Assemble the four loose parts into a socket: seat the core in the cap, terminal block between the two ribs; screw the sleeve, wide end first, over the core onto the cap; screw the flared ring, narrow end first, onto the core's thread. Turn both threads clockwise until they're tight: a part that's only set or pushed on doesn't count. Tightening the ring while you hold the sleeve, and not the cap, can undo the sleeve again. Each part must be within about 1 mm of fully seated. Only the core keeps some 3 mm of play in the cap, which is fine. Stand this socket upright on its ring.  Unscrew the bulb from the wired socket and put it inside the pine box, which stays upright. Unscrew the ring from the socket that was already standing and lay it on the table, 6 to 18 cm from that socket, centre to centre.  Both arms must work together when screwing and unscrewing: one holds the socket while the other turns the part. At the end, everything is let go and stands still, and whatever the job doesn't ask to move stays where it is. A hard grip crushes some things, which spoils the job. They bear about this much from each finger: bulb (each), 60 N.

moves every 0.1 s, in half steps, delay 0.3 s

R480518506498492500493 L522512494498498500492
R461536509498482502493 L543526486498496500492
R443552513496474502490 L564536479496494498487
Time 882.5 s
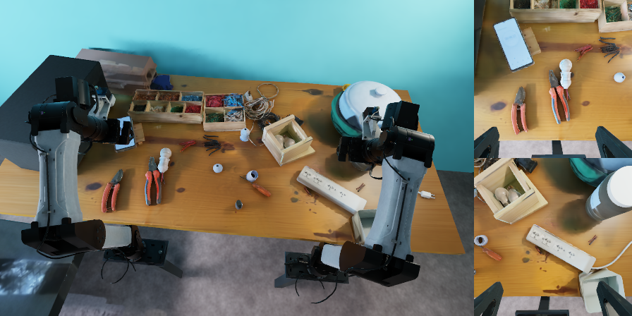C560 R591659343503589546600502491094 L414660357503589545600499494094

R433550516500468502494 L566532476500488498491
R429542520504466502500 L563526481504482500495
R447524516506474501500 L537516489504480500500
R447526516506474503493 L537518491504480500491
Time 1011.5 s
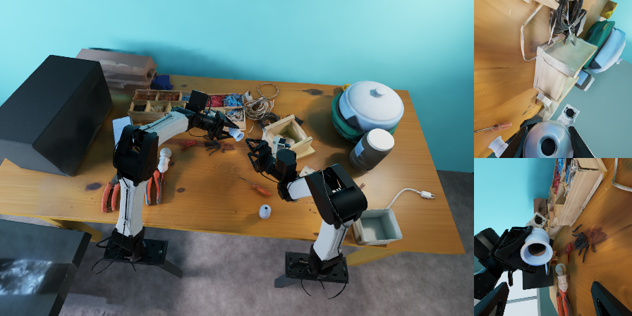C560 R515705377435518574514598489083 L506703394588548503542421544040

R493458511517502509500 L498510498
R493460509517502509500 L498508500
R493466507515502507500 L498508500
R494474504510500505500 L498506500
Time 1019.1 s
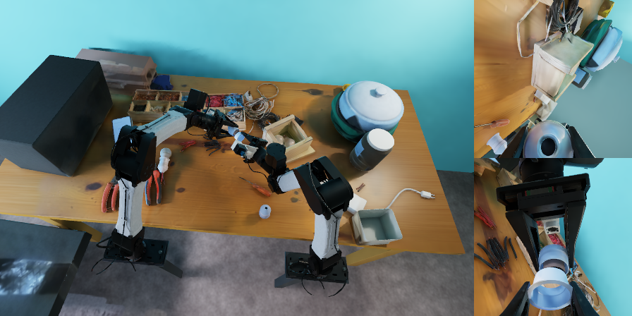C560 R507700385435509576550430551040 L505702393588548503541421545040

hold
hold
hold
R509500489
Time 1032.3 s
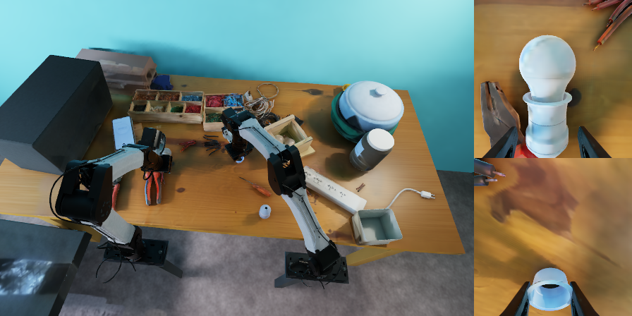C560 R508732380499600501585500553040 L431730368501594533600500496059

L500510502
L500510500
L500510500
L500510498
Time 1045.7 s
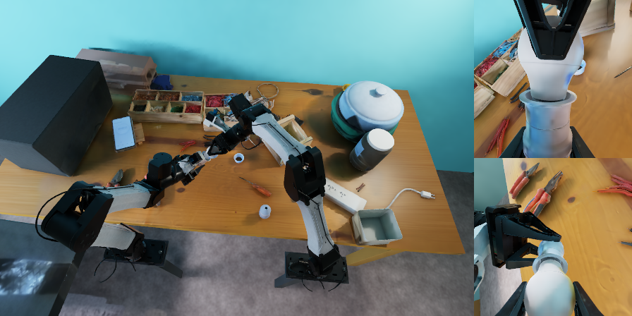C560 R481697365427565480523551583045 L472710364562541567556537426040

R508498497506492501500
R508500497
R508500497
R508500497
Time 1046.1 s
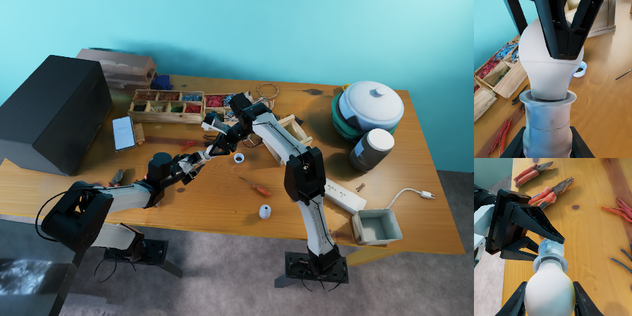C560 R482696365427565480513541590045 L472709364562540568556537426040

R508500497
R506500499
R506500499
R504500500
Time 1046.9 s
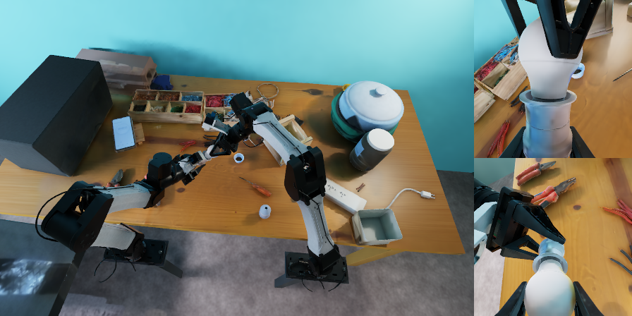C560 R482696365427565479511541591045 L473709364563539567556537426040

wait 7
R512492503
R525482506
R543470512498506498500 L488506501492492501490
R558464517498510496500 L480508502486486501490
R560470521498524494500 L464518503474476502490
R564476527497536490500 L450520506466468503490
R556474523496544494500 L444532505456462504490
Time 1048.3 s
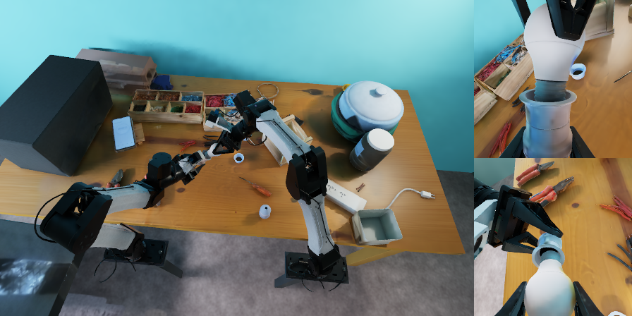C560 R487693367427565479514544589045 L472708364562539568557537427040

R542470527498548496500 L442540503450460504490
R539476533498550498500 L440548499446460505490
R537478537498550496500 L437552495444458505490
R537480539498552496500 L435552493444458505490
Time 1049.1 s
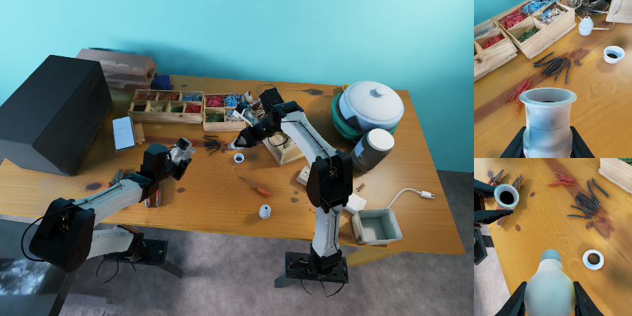C560 R509693374434575506559547566045 L456709368535561571582516445040

R546478540500554496500 L436554481442458505490
R548480540498554496500 L436556477440460505490
R548480540498554496500 L436554475442460505490
R549480538500554496500 L438550473442460505490
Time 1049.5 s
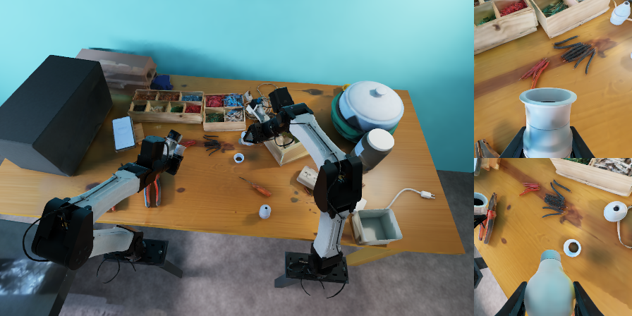C560 R518692379442579519577545545045 L447710370521573565592507462040

R549480538499554494500 L439550471442460503490
R549478538499554494500 L445552470446464503490
R551476538499554494500 L451556468448466504490
R552472540501556494500 L469570464458478504490
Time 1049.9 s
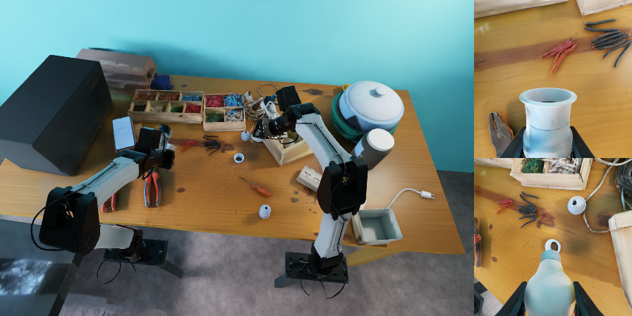C560 R527693383454584529589542520045 L438713371510584553598501481040

R554470542501556494500 L481580465468488503490
R552474542501556494500 L489584469476494502490
R554480542499556492500 L494592470480496504490
R554490542495556492500 L496582476482498503490
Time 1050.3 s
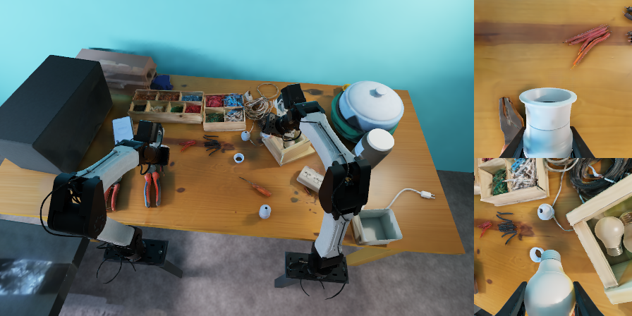C560 R536692387468588536593536494045 L432718370503591542600499494040

R556500542493556491500 L496568480484498503490
R557508537491556491500 L498546482488500503490
R553510532491552491500 L498536480488500503490
R538508525493540493500 L496534476484500503490
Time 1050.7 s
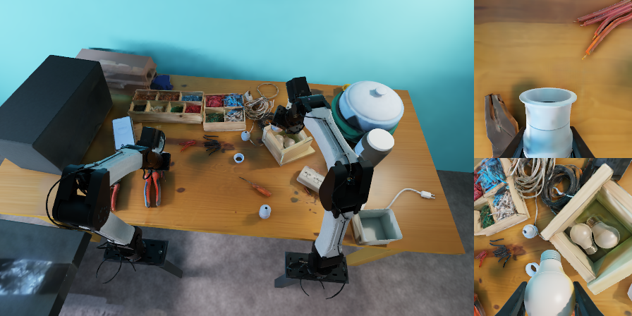C560 R545688392482589541589532468045 L432728369503592539600499495040

R532506521496534494500 L496534474482500503490
R526506520496530494500 L496534472482500503490
R524506520498528494500 L496528472484500503490
R520506520498524494500 L498518476488500501490
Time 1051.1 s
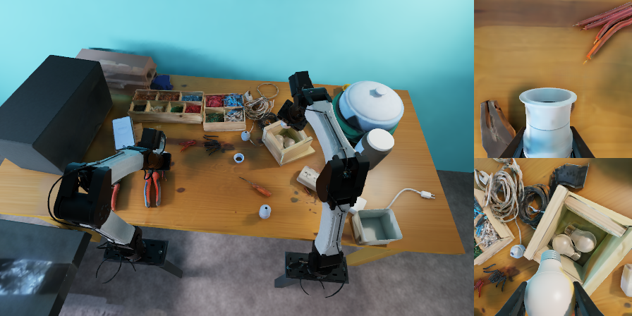C560 R553689395495592539581526448045 L432728370503592540600499495040

R518508519498522496500 L498512482490500501490
R509508517500514496500 L499508488494500501490
R509508515500514496500 L499506492
R511508517500514496500 L502502498
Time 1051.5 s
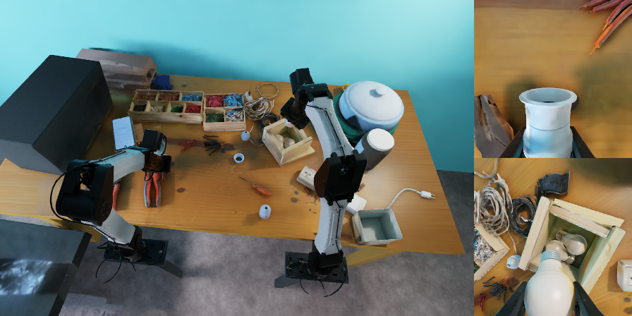C560 R557688397502593537575523438045 L431731367502594535600500496040

R512506521502516496500
R510508519502512498500
R505510514502508498500
R499508514
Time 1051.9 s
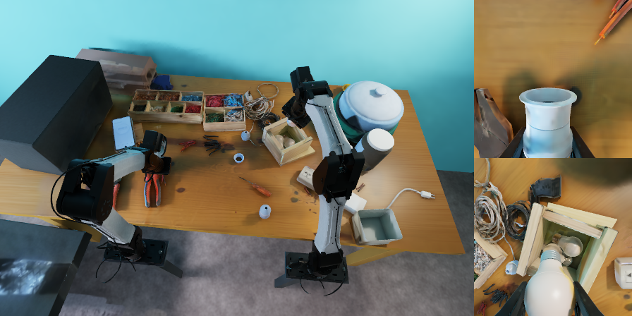C560 R559688397506593536571521433045 L431732366501594533600500496040

R495508516
R495508516
R493506517
R493506515
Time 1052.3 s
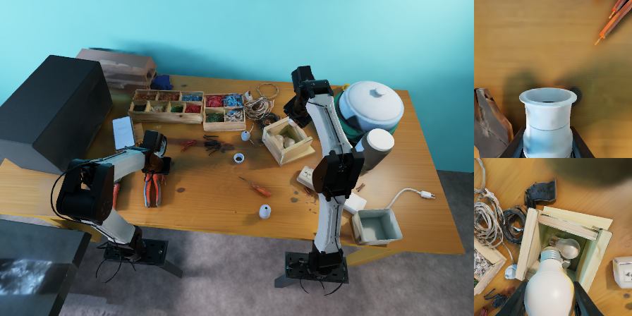C560 R560689397507594534569520430045 L431732366501594533600500496040

R495502514
R497498510
R499496508
R498498504
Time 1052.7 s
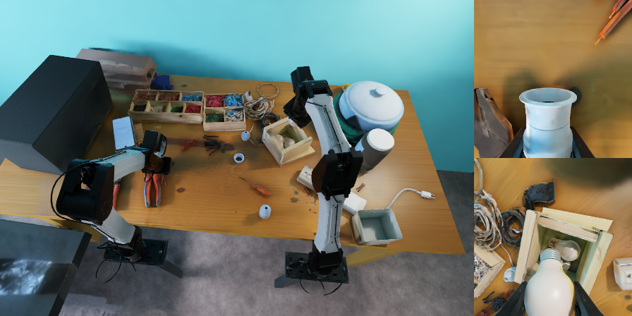C560 R560690398508594534568520430045 L431732366501594533600500496040

hold
hold
hold
hold
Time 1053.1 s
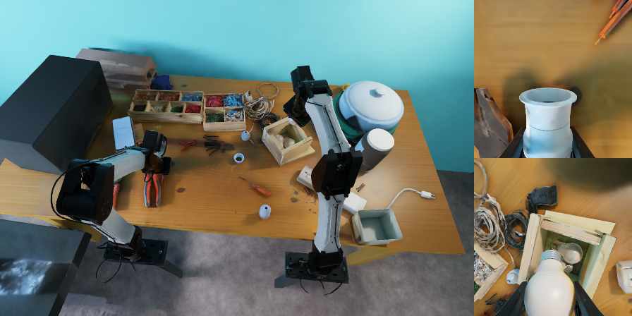C560 R560689399508593536568521430045 L431732366501594533600500496040

R500518500 L500498500500500500519
R500536502 L500498500500500500519
R500566504498502500500 L500498500500500500513
R502578506
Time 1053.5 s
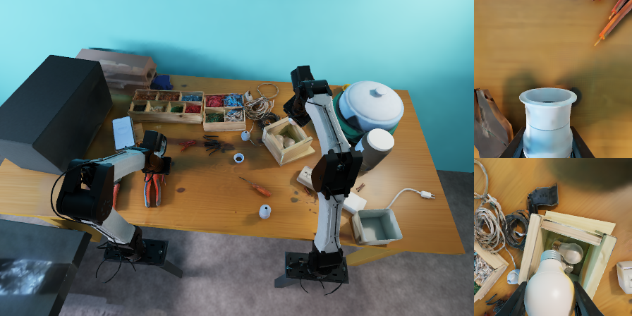C560 R560689400508593537568522430045 L431732367501594534600500496045

R503548508
R503542514508502501500
R503546518510504501500
R505548514506504501500 L499470492
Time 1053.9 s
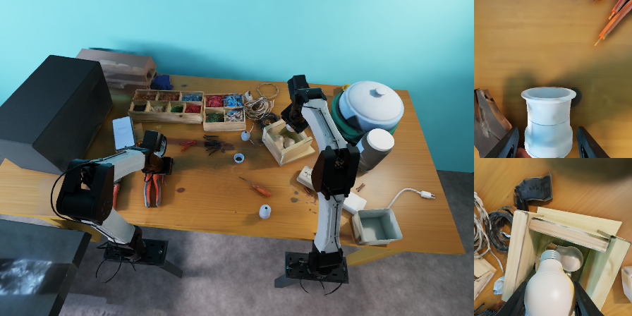C560 R560703399509594532568517429045 L431732367501594534600500496058

R505536514506502501500 L497442484
R503524518506502501500 L496416478
R503526510 L499420486
R504530504 L499428486
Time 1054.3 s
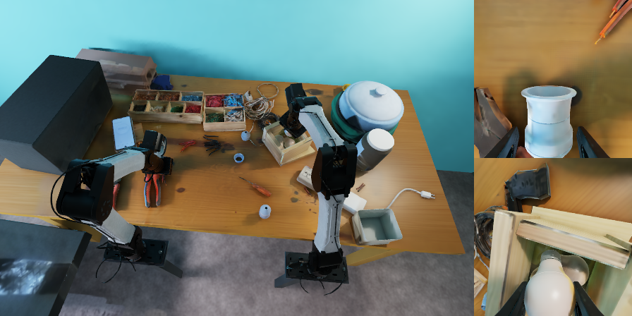C560 R560710401509593535567520429045 L431731365501595532600500496058

R506532499 L496446478
R506532498 L496450476
R508530497 L497448482
R508528495 L499452488
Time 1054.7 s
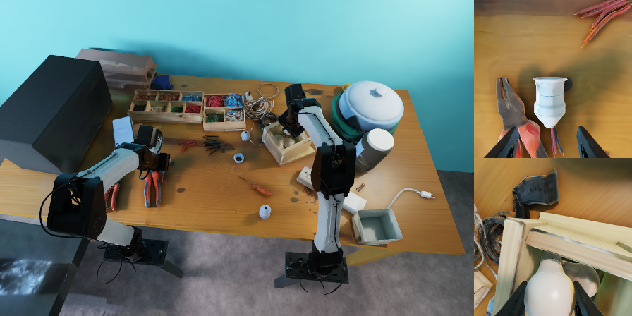C560 R560711404508592537567523429045 L431720364502594534600500496058

R508526495 L499458490
R507524493 L499464492
R509524491 L498464494
R509524491 L500464496
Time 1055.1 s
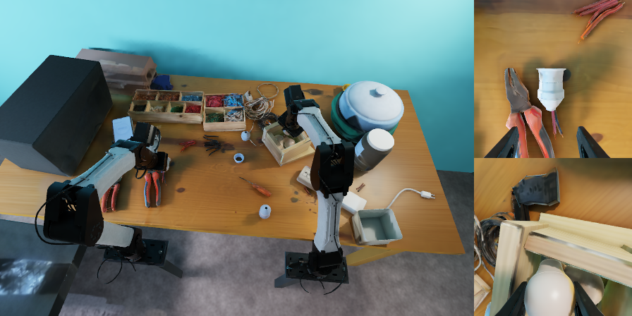C560 R560713405508592538567523429045 L430715361501594533600500496058

R509526493 L500468498
R510530495 L500474500
R507528493 L500480502
R507522491 L500480504
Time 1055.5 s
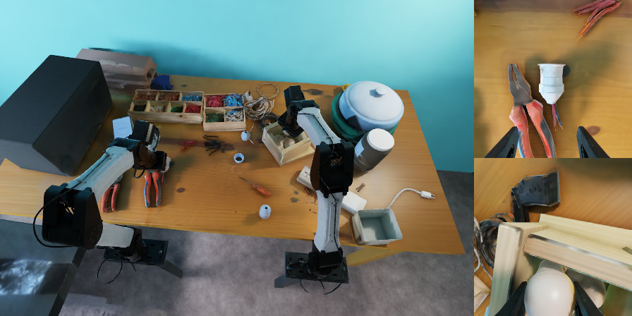C560 R560714405508592538567523429045 L430712360501595532600500496058

R507518491 L501480506
R507516489 L501482506
R507516489 L500488504
R507516489 L500496500
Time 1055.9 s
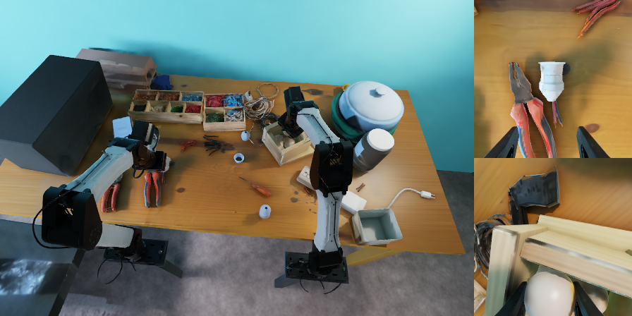C560 R560716406508592538567523429045 L430711360501595532600500496058

R505514492
R503508494
R502504496
hold
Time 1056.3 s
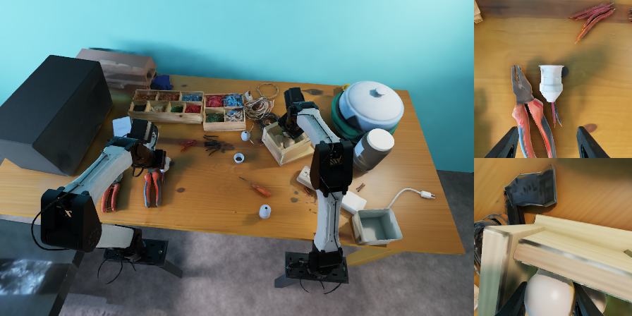C560 R561717405509593536567522429045 L430710360501594533600500496058

hold
R500500500500498500514
R500500500500498500507
hold
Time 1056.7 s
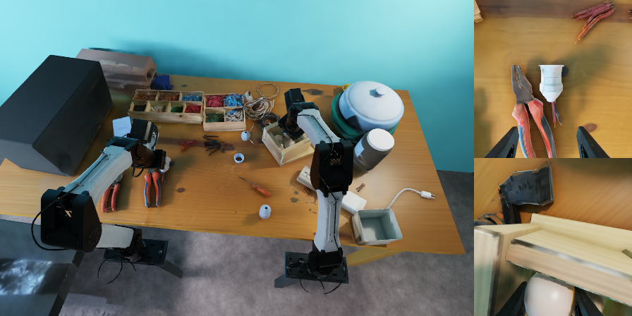C560 R561718404509593536566521428045 L430710360501594533600500496058

hold
R496498500
R496498500
hold
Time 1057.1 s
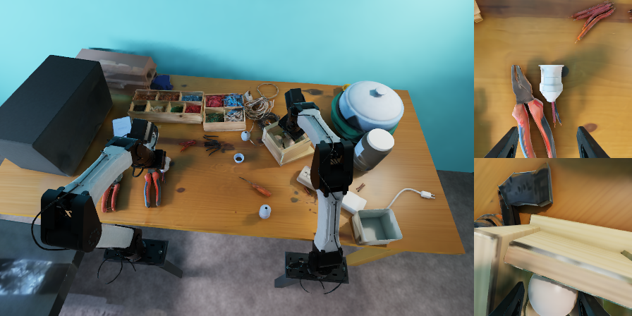C560 R561718404509593535567521428053 L430710360501594533600500496058

R496486494
R495474490
R493450483
R494426476
R494384476
R493342485508502501500
R493356491510502501500
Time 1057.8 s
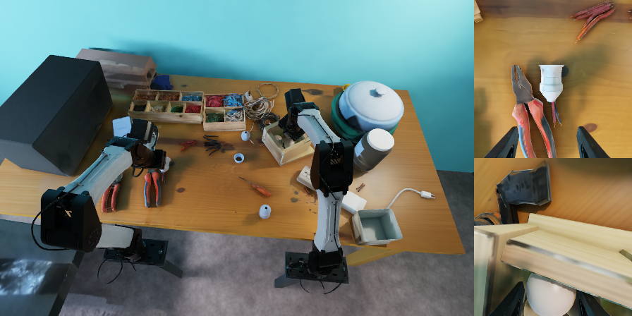C560 R562718402509594532567518428053 L430710360501594533600500496058

R493388485508502501500
R494426474
R494452476
R493456487
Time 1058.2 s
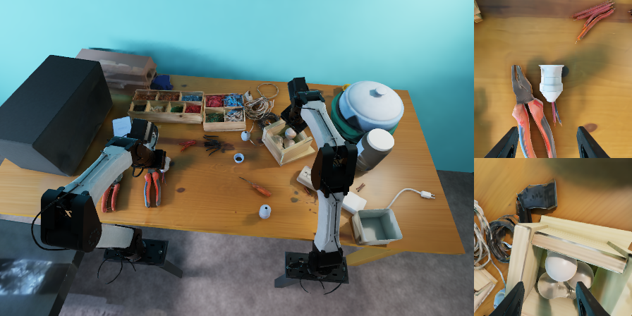C560 R562702403509593536567522429053 L430710360501594533600500496058

R493464491
R492466495
R492464497506502501500
R492464499508502501500
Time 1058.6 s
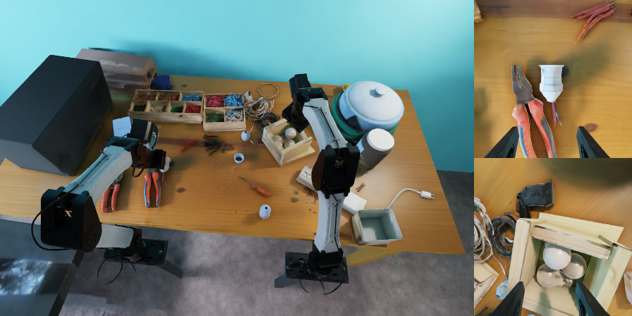C560 R562700401509594533567519428053 L430710360501594533600500496058

R494466499508502501500
R496472498506502499500
R500476498
R502484500
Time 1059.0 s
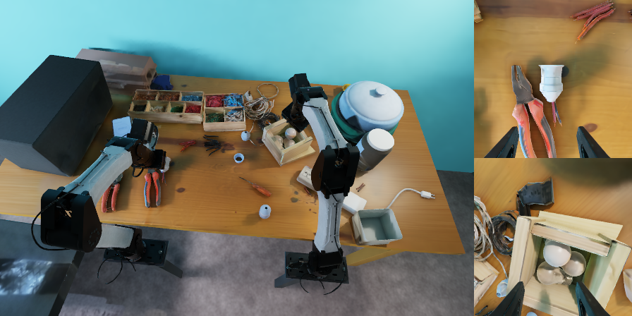C560 R561699401509594534567520428053 L430710360501594533600500496058

R504494500
hold
hold
hold
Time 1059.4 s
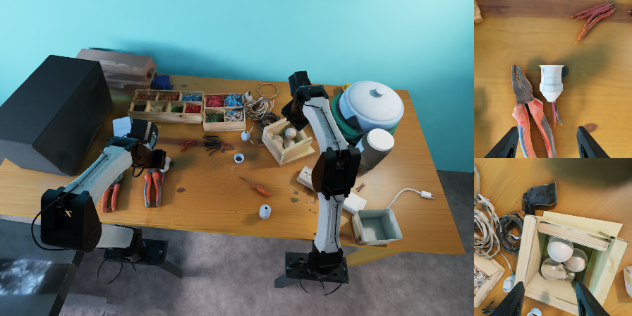C560 R560696401509593536566521428053 L430709360501594533600500496058

hold
hold
hold
hold
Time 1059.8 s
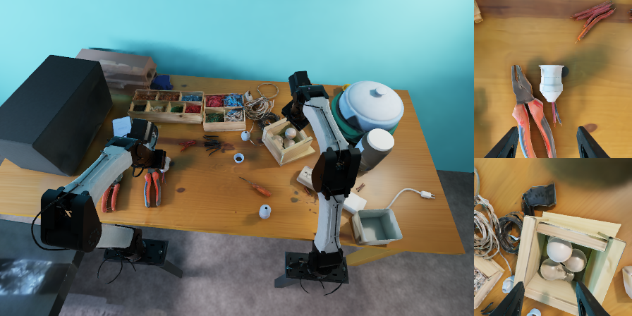C560 R561696400509593536566521428053 L430709361501594534600500496058

hold
hold
hold
hold
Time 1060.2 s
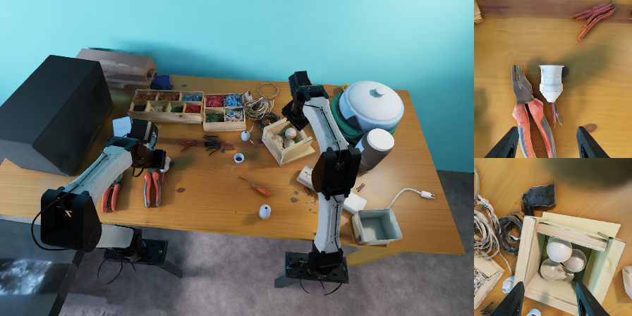C560 R561696401509593536566521428053 L430709361501594534600500496058

hold
hold
hold
hold
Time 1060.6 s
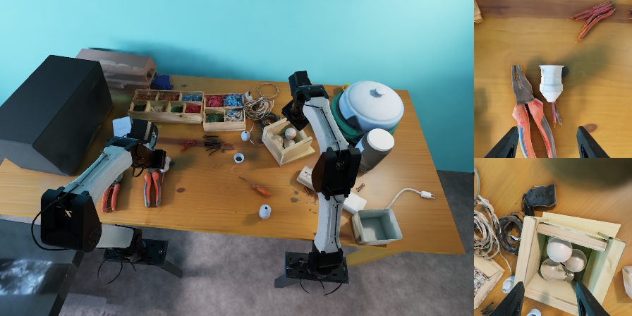C560 R561695401509593536566521428053 L430709361501594534600500496058

done
